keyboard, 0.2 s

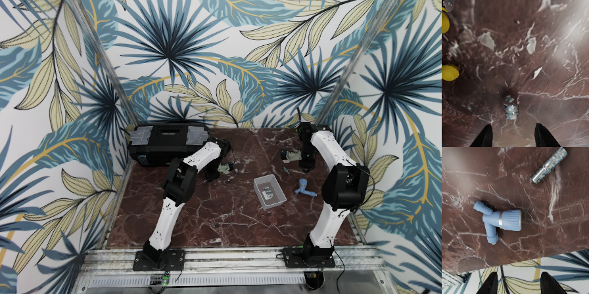R 413 754 454, 25 96 -9, 33 0 94, 38. L -61 849 450, -26 96 -9, 25 -2 -97, 40. Camera 896, 1 79 61, 100 -1 0

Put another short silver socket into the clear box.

L> a3 f9 s1 q1
